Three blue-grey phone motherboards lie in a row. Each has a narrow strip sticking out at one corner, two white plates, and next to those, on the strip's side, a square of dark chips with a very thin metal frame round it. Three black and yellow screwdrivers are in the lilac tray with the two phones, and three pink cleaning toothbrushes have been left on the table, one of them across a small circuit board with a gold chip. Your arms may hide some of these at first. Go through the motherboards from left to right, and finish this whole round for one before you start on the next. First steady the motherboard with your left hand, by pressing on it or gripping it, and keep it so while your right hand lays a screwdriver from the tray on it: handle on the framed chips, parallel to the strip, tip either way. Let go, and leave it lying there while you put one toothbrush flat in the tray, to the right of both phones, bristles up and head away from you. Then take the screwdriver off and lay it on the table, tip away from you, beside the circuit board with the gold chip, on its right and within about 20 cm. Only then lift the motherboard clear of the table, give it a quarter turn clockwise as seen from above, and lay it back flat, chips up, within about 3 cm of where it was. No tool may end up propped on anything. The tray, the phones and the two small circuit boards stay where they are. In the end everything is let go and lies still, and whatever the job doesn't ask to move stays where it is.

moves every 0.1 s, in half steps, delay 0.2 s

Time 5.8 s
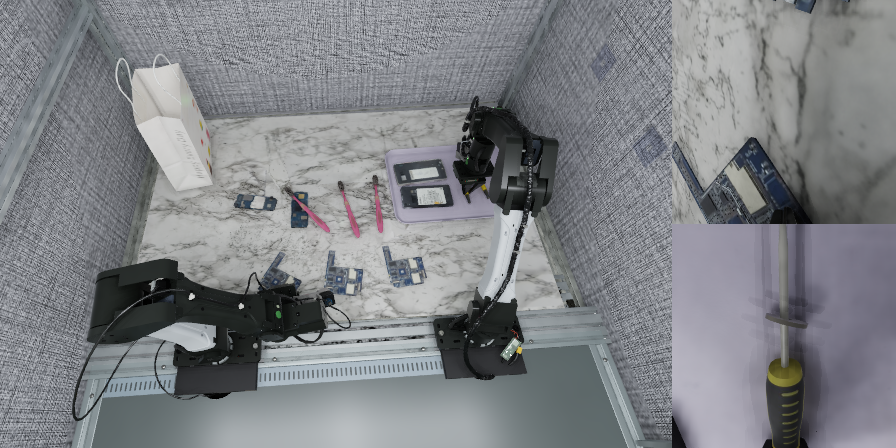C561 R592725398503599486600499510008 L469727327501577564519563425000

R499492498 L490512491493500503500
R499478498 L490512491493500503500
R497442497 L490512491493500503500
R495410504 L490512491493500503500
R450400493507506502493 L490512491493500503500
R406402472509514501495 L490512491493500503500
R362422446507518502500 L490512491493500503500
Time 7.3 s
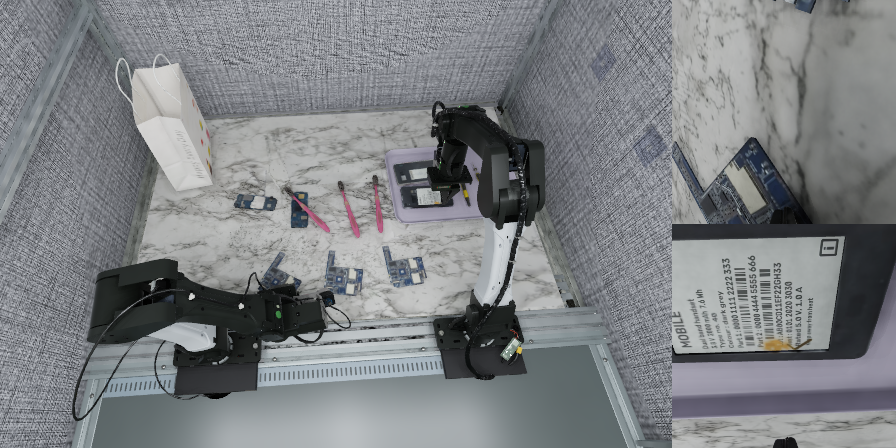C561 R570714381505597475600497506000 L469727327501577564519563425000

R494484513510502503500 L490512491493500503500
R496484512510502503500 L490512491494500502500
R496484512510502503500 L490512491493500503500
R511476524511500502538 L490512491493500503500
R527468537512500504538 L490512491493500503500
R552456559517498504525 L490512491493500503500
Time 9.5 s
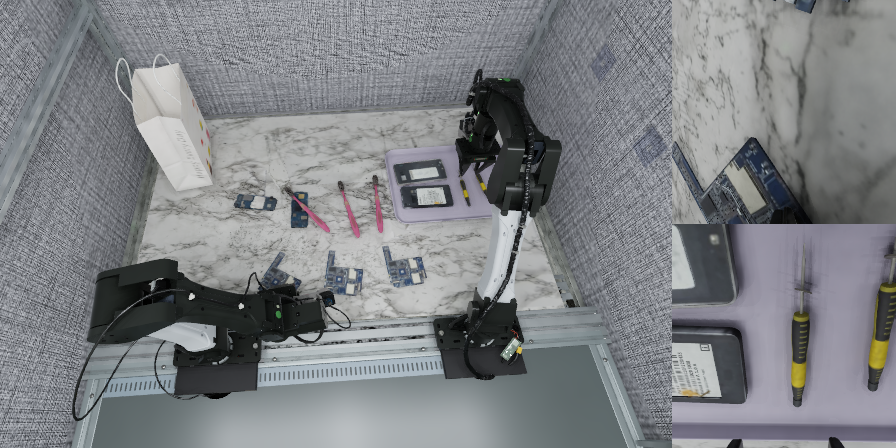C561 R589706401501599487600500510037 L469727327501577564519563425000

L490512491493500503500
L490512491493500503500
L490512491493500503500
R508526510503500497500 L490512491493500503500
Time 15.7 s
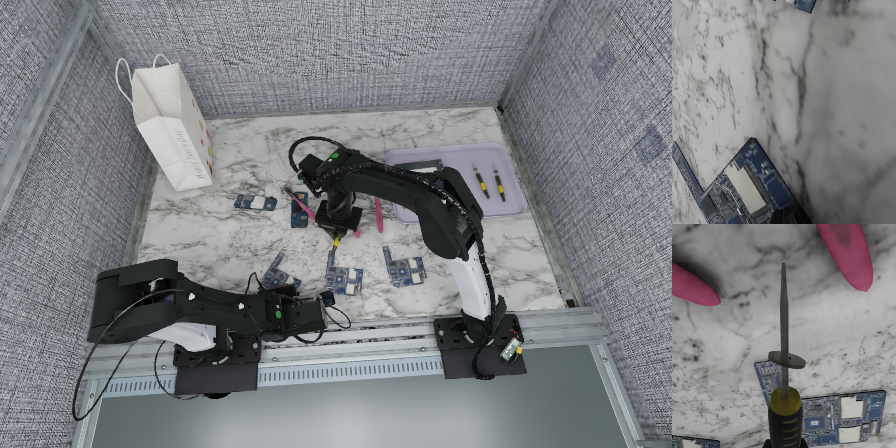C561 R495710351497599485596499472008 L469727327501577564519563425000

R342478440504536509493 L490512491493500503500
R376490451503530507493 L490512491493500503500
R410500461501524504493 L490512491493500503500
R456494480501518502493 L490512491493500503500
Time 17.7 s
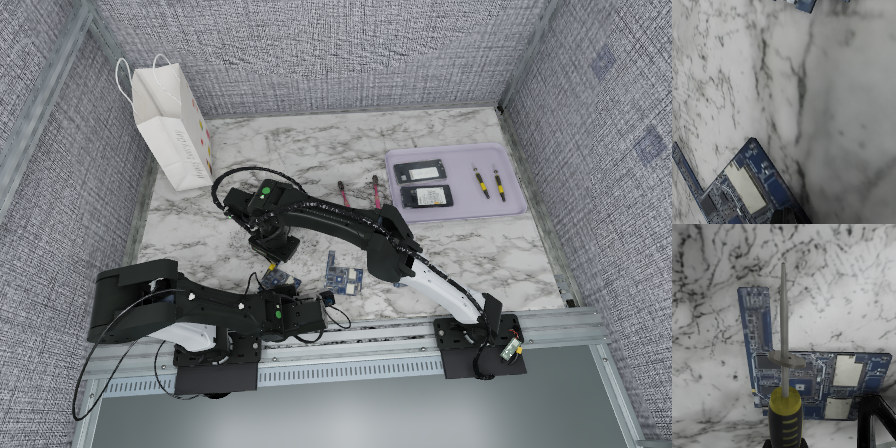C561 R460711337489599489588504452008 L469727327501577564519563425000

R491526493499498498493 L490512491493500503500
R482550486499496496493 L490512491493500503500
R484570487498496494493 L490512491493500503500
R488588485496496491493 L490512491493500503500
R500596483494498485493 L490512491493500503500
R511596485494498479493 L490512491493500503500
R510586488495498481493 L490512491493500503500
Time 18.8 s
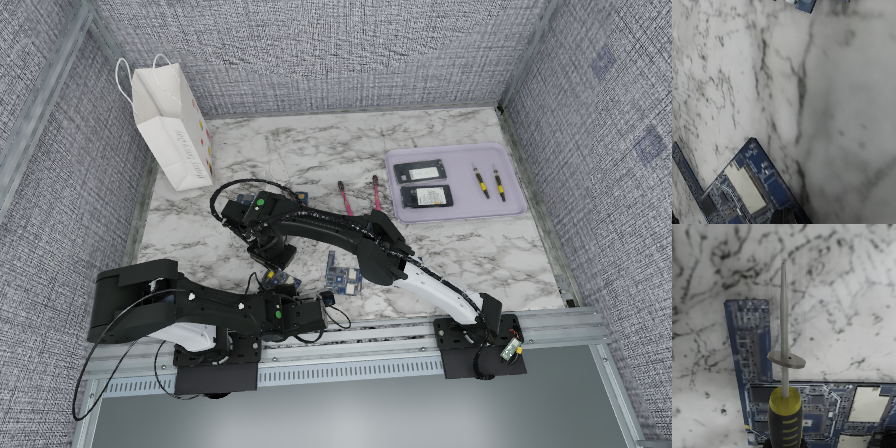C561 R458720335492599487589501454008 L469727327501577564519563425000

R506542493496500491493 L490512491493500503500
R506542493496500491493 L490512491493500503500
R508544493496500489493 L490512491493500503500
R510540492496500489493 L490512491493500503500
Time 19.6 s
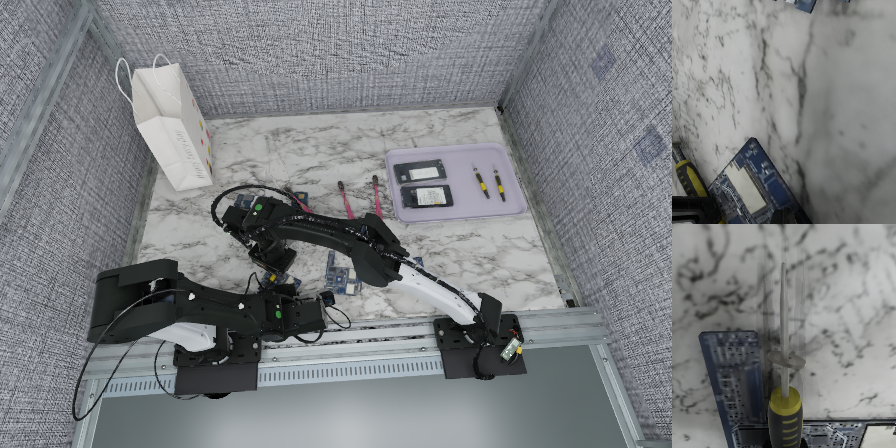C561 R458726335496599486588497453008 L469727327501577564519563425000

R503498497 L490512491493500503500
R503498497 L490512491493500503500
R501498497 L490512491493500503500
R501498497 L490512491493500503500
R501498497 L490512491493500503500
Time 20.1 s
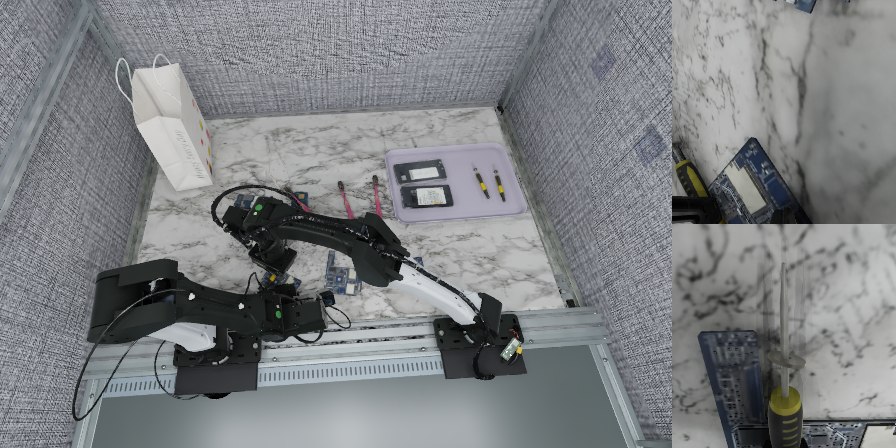C561 R458726335495599486588498453008 L469727327501577564519563425000

R501498497 L490512491493500503500
R501498497 L490512491493500503500
R501498497 L490512491493500503500
R501498497 L490512491494500502500
L490512491494500502500
L490512491493500503500
L490512491493500503500
R498498505 L490512491493500503500
R495498510 L490512491493500503500
R495498510 L490512491493500503500
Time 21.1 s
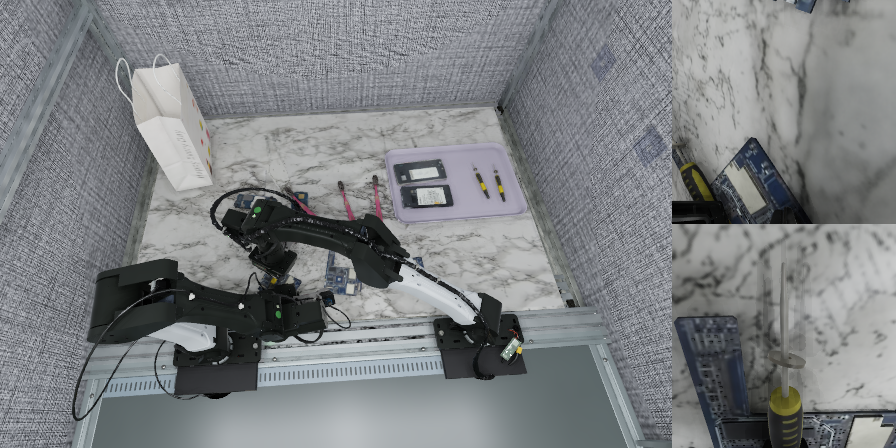C561 R459726333497599486589496454008 L469727327501577564519563425000

R495498510 L490512491493500503500
R494498507501500504520 L490512491493500503500
R496498506501500504520 L490512491493500503500
R496484506502500506516 L490512491493500503500
R494472507504500509500 L490512491494500502500
R494444507505500513500 L490512491494500502500
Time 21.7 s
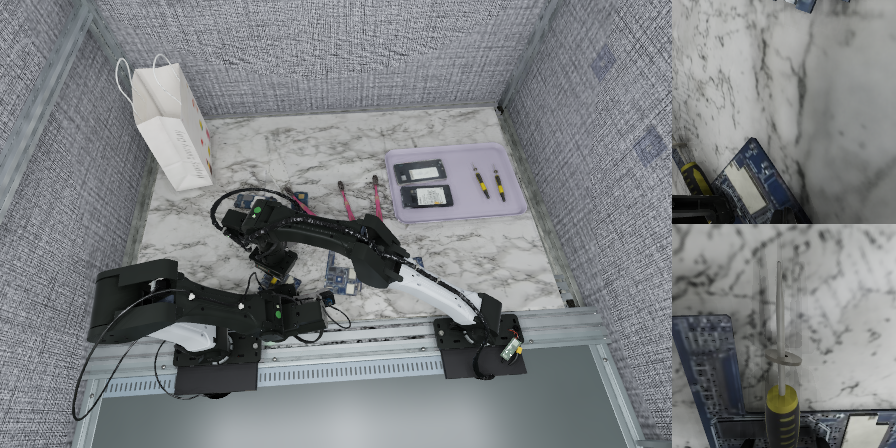C561 R459725333498599485589495454026 L469727327501577564519563425000

R495414508506500515500 L490512491493500503500
R516394537513470517500 L490498491493500503500
R539388564518440514500 L490484491493500503500
R568412594522408507509 L491452482494500502500
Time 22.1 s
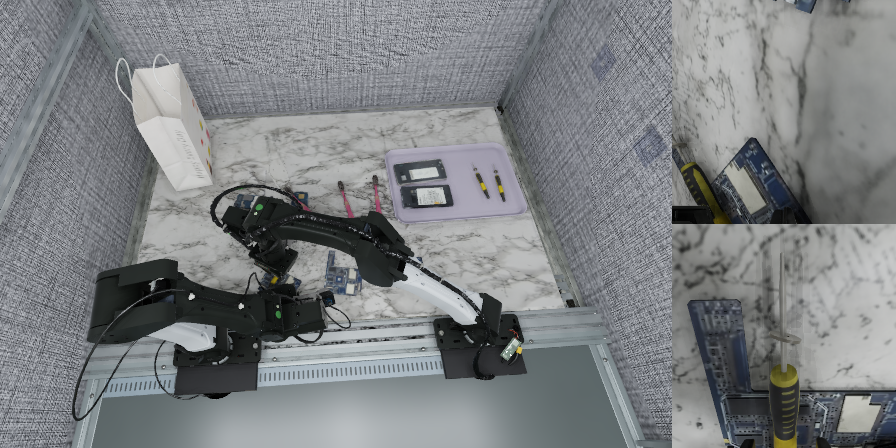C561 R459721334494599487589499455026 L469727327501577564519563425000

R587442610523388498509 L495420476
R596464611522374491505 L504378460
R594472606520366490500 L499356442
R592478602518366491500 L485392437501494504534
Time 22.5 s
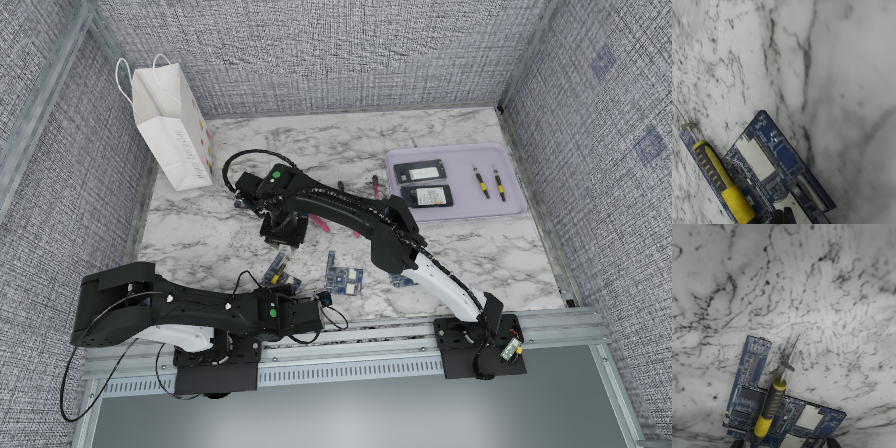C561 R468709349494599492599506490035 L468720324501579561518560422000

R590482603514368492500 L468440444502490510534
R574496583511398494500 L456478470503488514522
R561506565506426493500 L466488489504488509500
R533504530505454496500 L485484501504490500500
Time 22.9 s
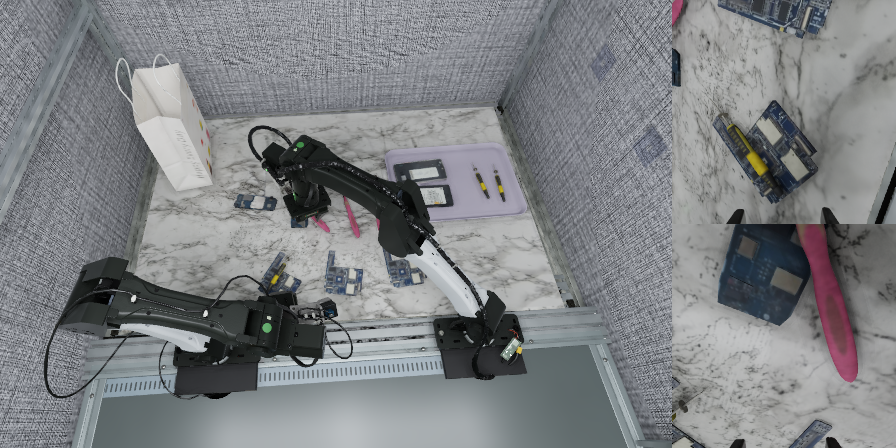C561 R482709368500600496589501546035 L471706314505579560516559421033

R507494512504470500500 L496484501503494497500
R496490500503480503500 L501484502503496497500
R493484498504486505500 L503484501
R493484498503490503500 L504486500
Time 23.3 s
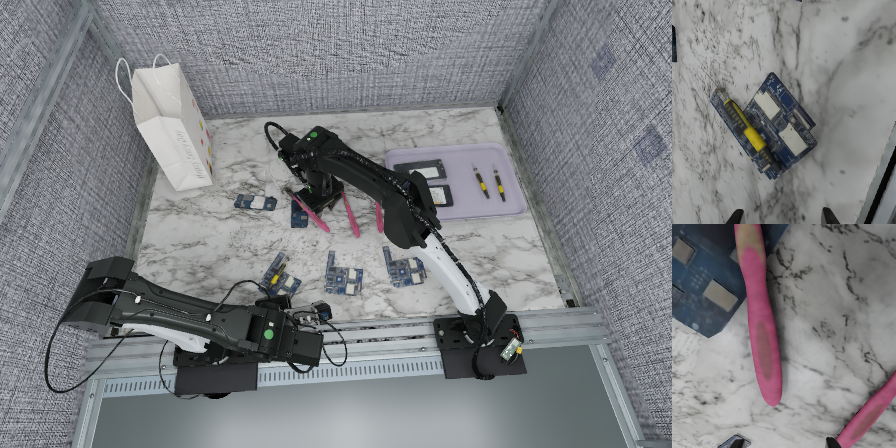C561 R489711375504600497577499563035 L467706313500579561517560422033

R493482498503494503500 L503490501
R493482498503496503500 L501494502
R495482498 L501496502
R497486499 L503496503
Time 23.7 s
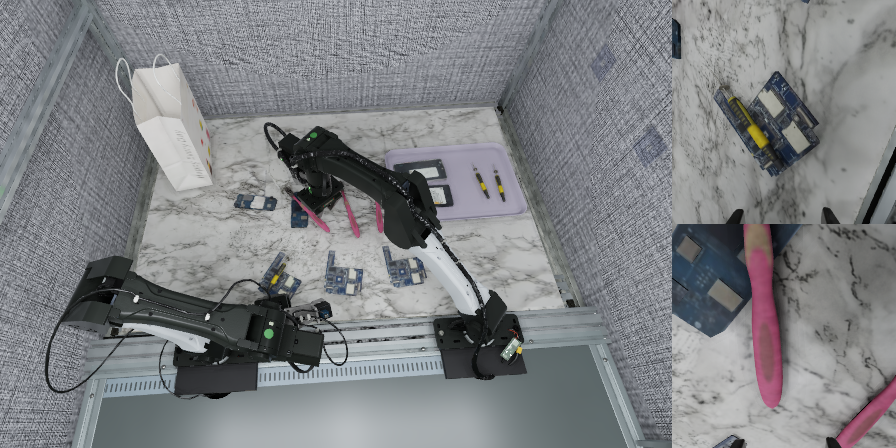C561 R489711375504600497575499566035 L467705313499579561520560422033

R500490500 L503496503
L503496503
L503498503
hold
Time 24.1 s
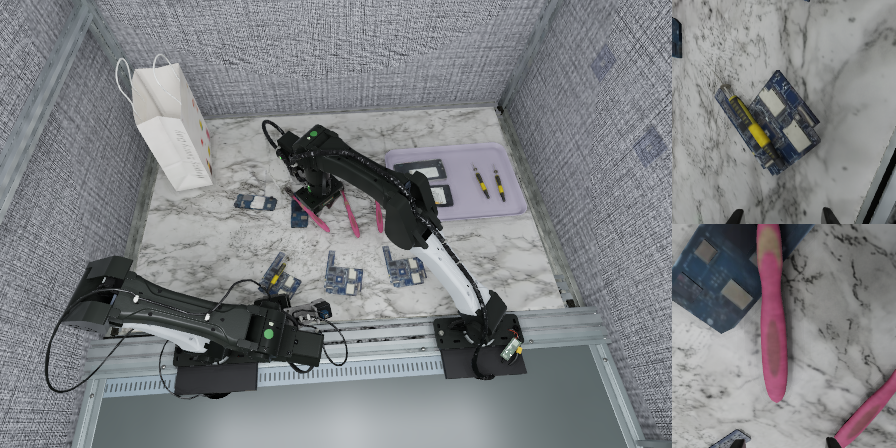C561 R488709375502600499574499567035 L467705313499579561519560422033

hold
hold
hold
R481524512504498505500
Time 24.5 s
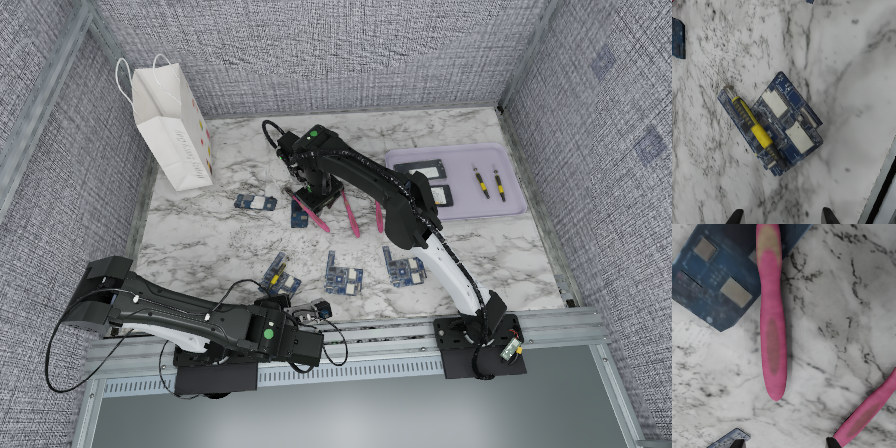C561 R488709375503600499574499567035 L467704313499579562519561423033

R460546524509496512500
R459568522508496510500
R466592513504496505500
R485596501499496496500
R498592494496498495500
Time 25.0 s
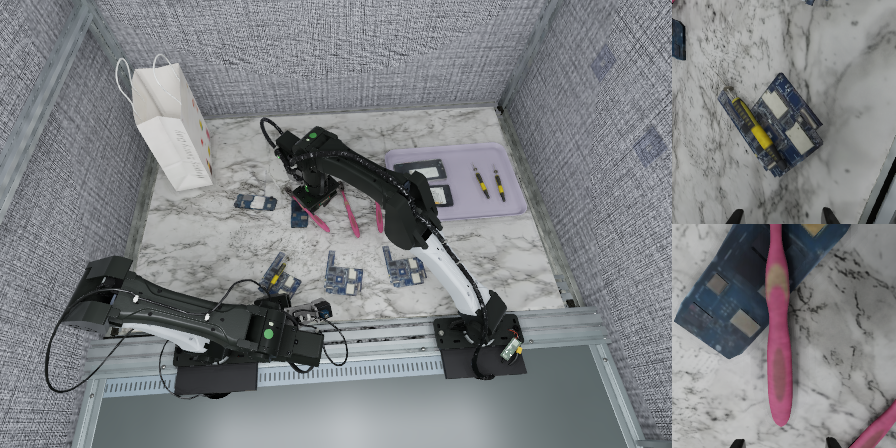C561 R485711377498600503574500568035 L467704313500579562519561423033

R504582494495498493500
R508576493493498492500
R504558494495498493500
R508556493495498493500
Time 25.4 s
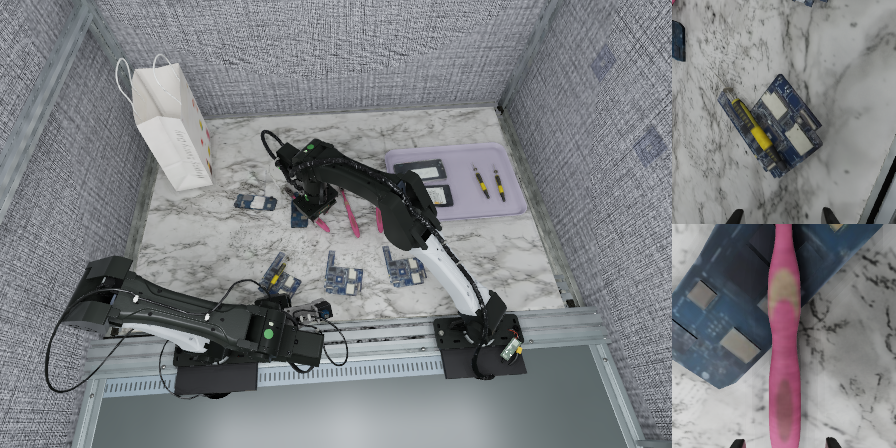C561 R485719376499600502573499568035 L468704313500579562519561423033

R510556492493498492500
R509550490493498492500
R504542494495498493500
R504542494495500493500
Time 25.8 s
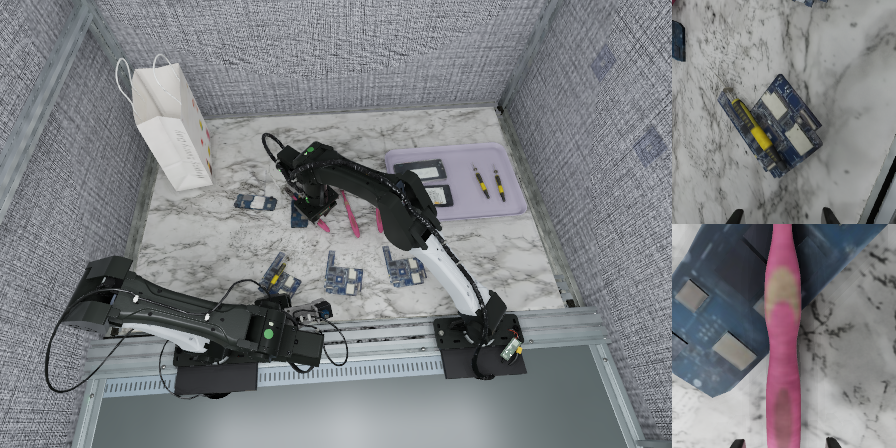C561 R485721376500600501573499569035 L468704313500579562519561423033

R504542494495500493500
R504542494493500494500
R504540494496500495500
R503530497
R501514497
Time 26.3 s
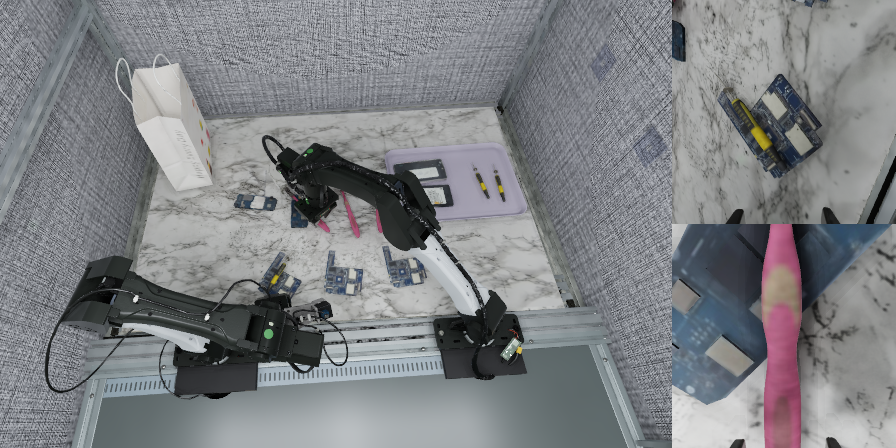C561 R485723376501600501573499569035 L468704313500579562519561423033

R500504500
R501504497
R503504497
R503502497
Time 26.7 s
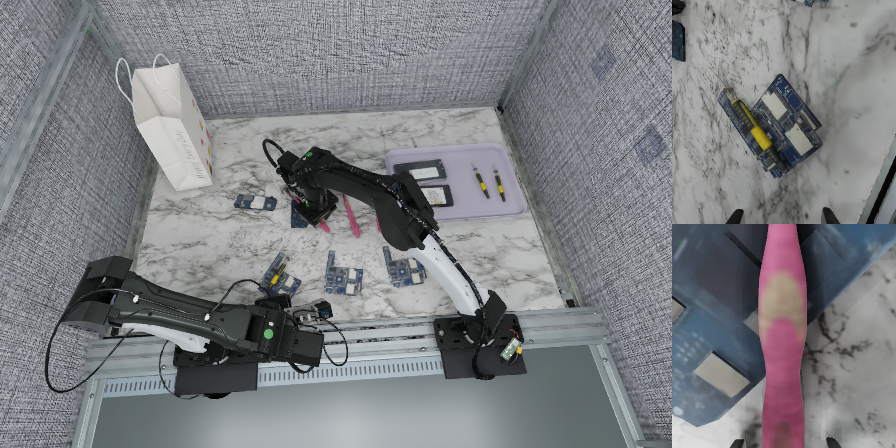C561 R485726375502600500573499569035 L468704313500579562519561423033

hold
hold
hold
R502500499497500499465
R502500499497500499465
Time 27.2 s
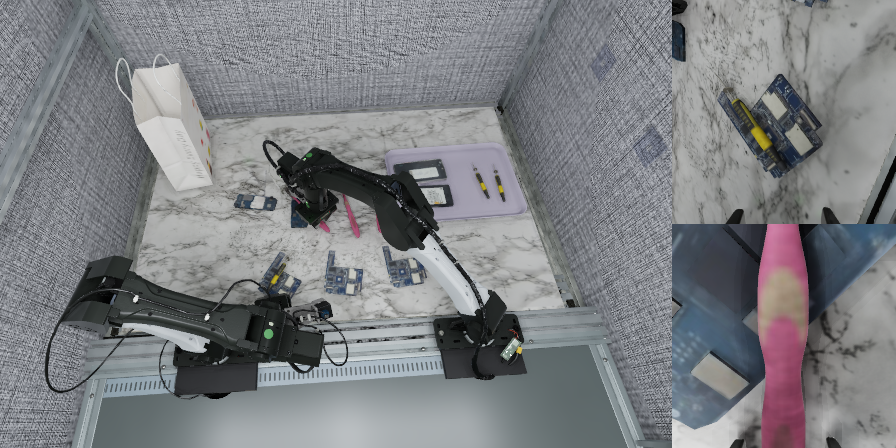C561 R486727375502600500573499569035 L468704313500579562519561423033

R502500499499500498486
R502500499499500498489
R502498499500500500489
R500498500500500500489
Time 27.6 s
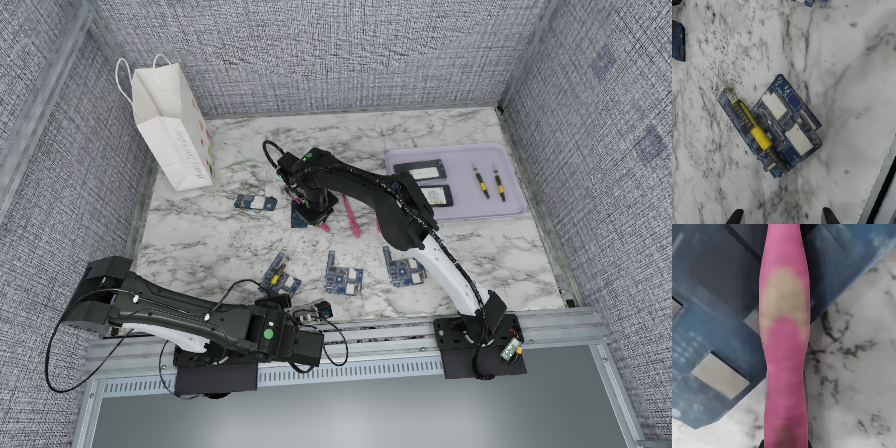C561 R486727375502600500573499569012 L468704313500579562519561423033

R500484500 L493504511491490493500
R500470500499500498490 L487508522482478486500
R503436503 L477518541462458474500
R506408504 L469532548447446469500
R564412510499512498490 L468544551437438468500
R620430516499522496490 L476548543430438469500
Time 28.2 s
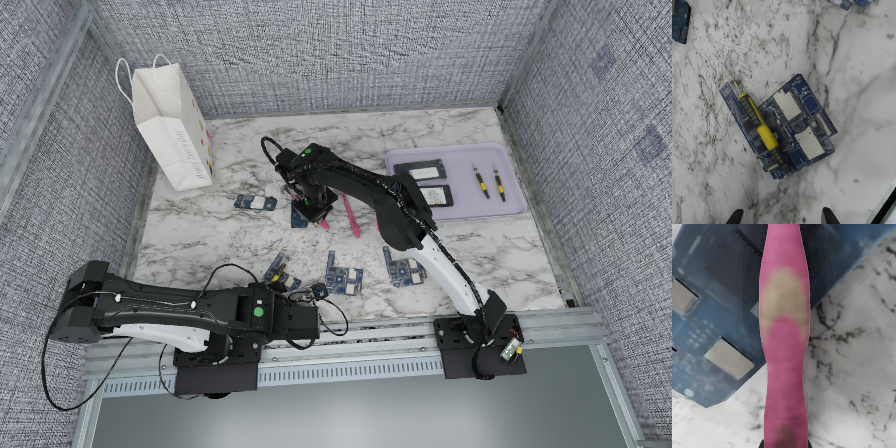C561 R485721376503600499573499569012 L464704320498584555540551424033

R669456523499530496490 L489548538428440469500
R674448547507536508490 L502538540432440468500
R658448562516534515490 L517526534444454472500
R647458560520530514490 L520518524458464475500
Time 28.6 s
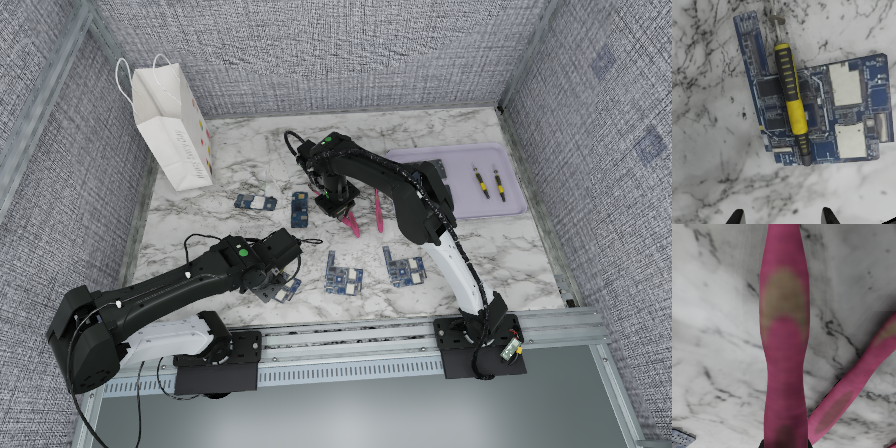C561 R505716374510599491580497561012 L453711329490597524576523440033

R645470554518528513490 L523506509475482480500
R651476547516528509490 L519504499485492484500
R656476550515528507490 L517502494489498489500
R658474549515528507490 L514502492493498492500
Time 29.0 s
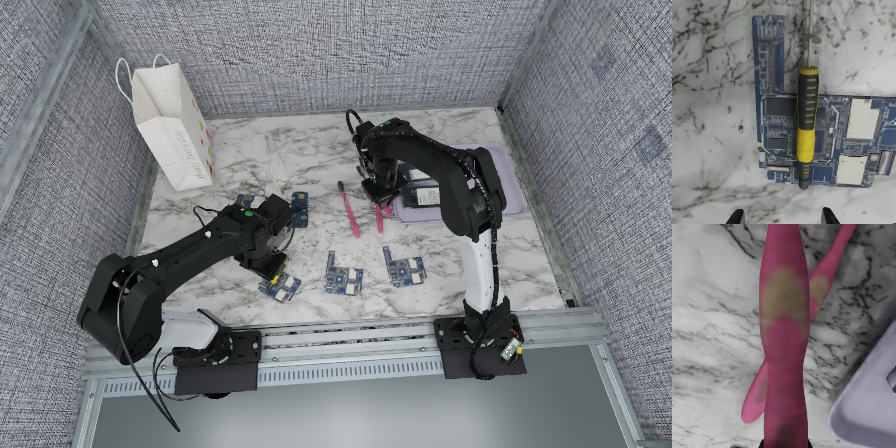C561 R533713380507599492591498542012 L453714334495600504588507454033

R659474547515522507490 L511502494493498492500
R661476541513520506490 L511504494493498494500
R663476545515518505490 L507504495494498496500
R663476551519518504490 L506502498
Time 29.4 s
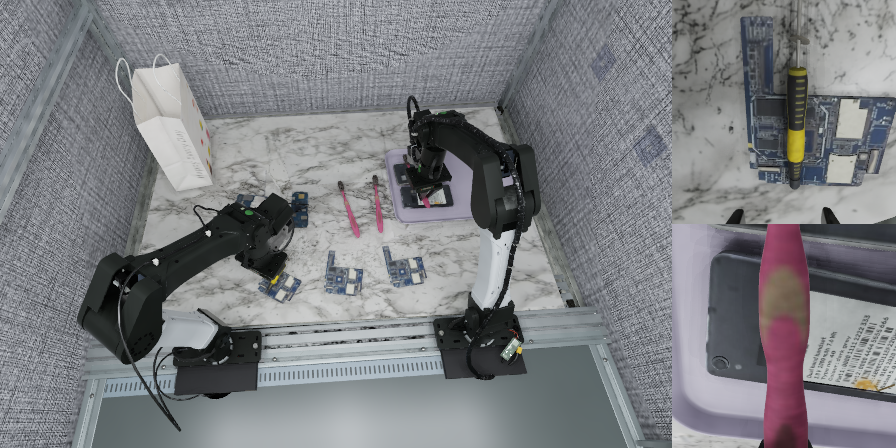C561 R561713387504600492597498524012 L454714334497600503589504454033

R637500555522518500490
R611528561523516500490
R562554540515510501490
R526564524509504501490
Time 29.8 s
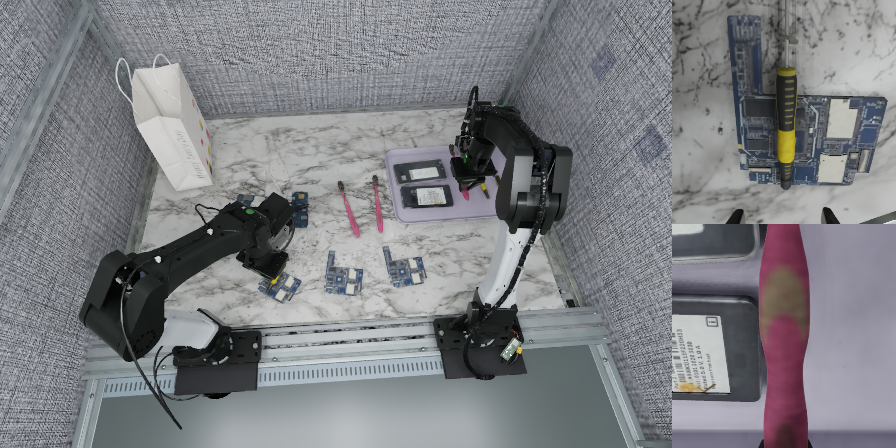C561 R588713392502600497600498508012 L455714333499600501589501454033

R505550507504500500490
R500536500
R499524498503498501490
R499518496501498502490
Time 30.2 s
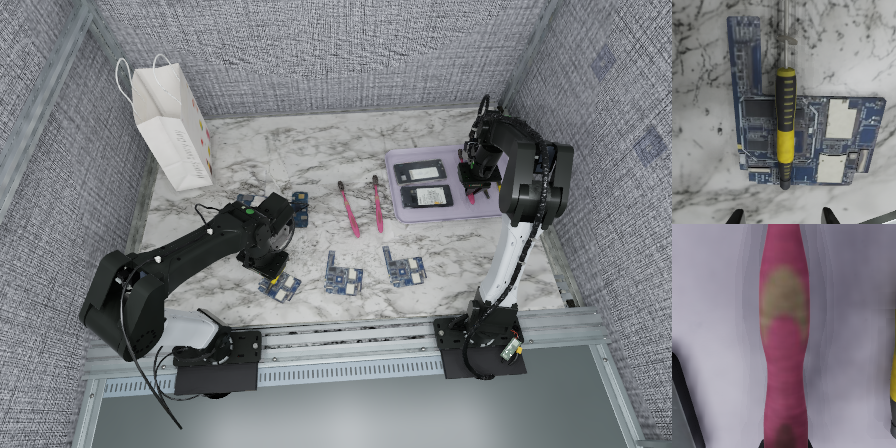C561 R593722394502600497600498504012 L455714334499600500589501454033

R500510500
R500508500
R498504501
R498504501
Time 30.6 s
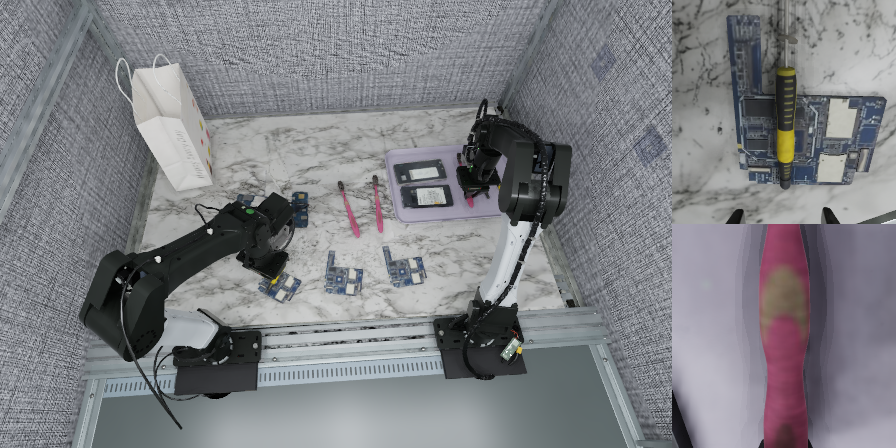C561 R593724393502600496600498505012 L455714333499600500589501454033

hold
hold
hold
R500498504
R498496505
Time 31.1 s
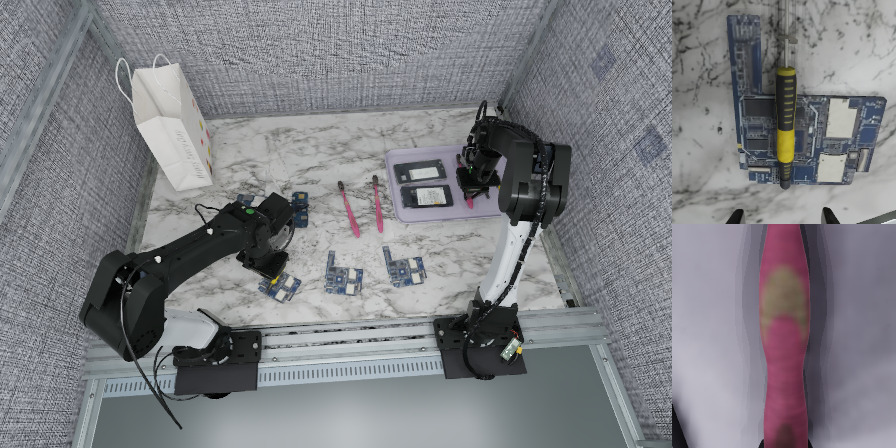C561 R593725393502600496600498505012 L455714333499600500589501454033

R499496503
R498496501
R500496500
R500494500
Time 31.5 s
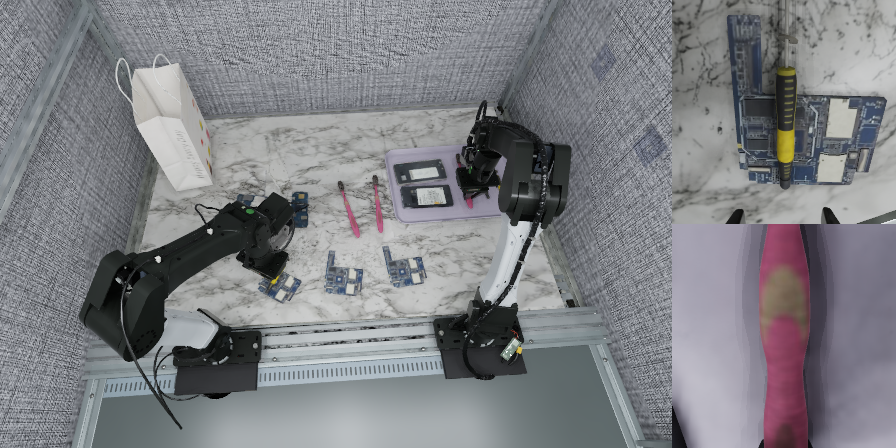C561 R593725393501600497600499505012 L455714333499600500589501454033

R500494500
R500494500
R500494500
R500494500
R500494500
R500494500
R500494500
R500496500
R500496500
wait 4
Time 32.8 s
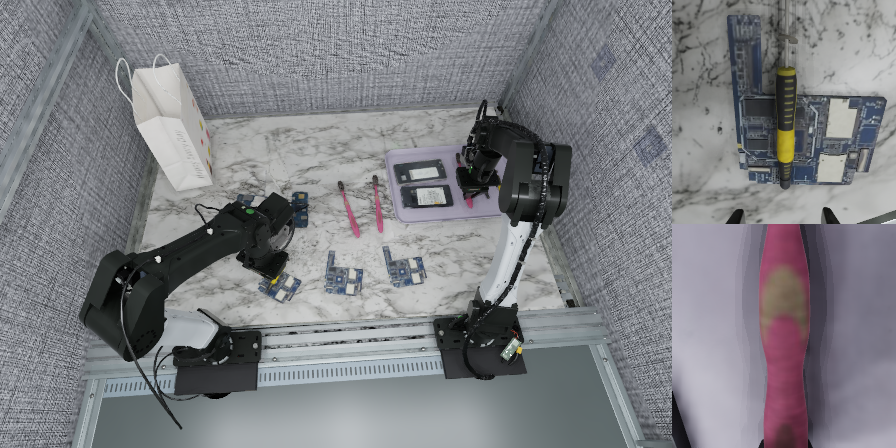C561 R593725393501600498600499506012 L455714333499600500589501454033

R500500500500500500520
R500500500500500500520
R500486500500500500516 L512526521509500495500
R500472500 L527550543517500489500
R501440502 L521568533512500491500
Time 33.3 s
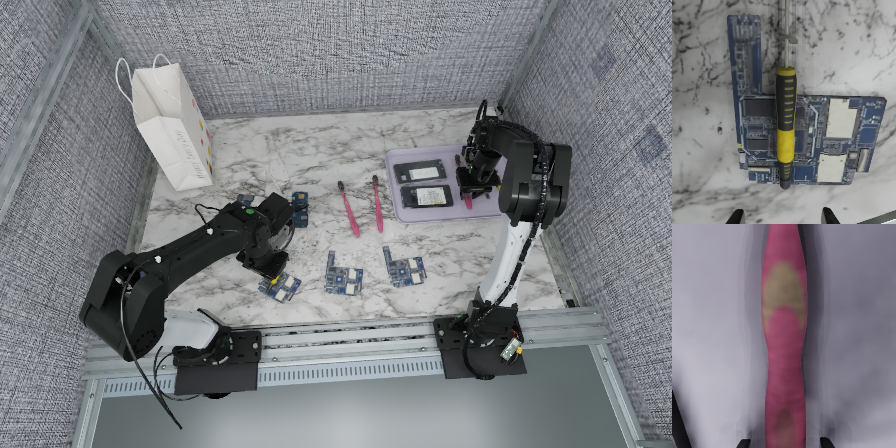C561 R593725393501600498600499506029 L455714333499600500589501454033

R504410509499500498500 L510572515507500495500
R538404537489486498500 L501556504503500497500
R572414554473474495500 L497542497500500500500
R584472545468474495500 L495530493498500501500
